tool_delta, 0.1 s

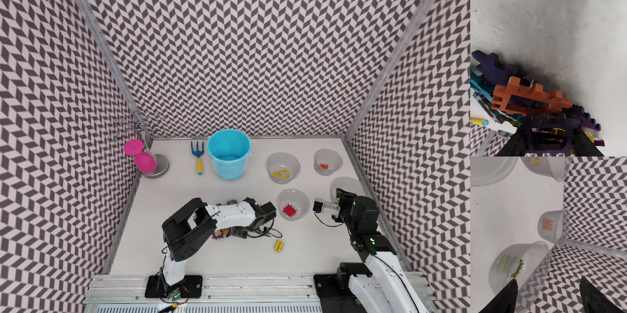R 391 735 381, 7 49 87, 3 -87 48, 63. L -16 859 325, -34 89 31, -22 25 -94, 48. Camera 892, -1 78 63, 100 1 0

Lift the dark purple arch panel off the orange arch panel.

R500500500500500500501 L502514472489506490484
